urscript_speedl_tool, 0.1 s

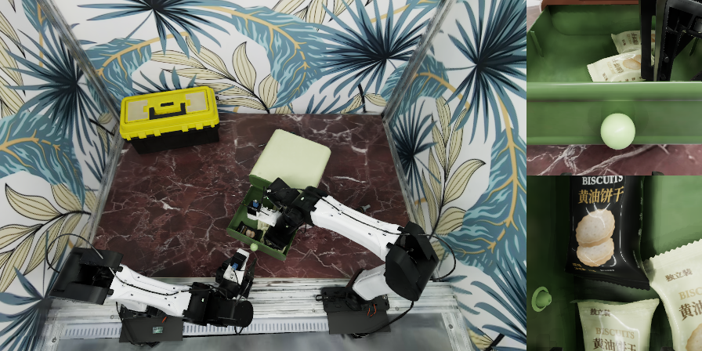R 35 848 277, -37 92 -11, 41 27 87, 52. L -42 849 212, 40 35 85, 90 1 -43, 44. Camera 962, 1 86 51, 100 -1 0

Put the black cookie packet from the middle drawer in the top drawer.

speedl(in_tool([0.005, 0.002, -0.026, 0.00, 0.02, -0.01]), a=5) # right
rq_move(105) # right
speedl(in_tool([0.000, 0.000, 0.000, 0.00, 0.00, 0.00]), a=5) # left
rq_move(131) # left
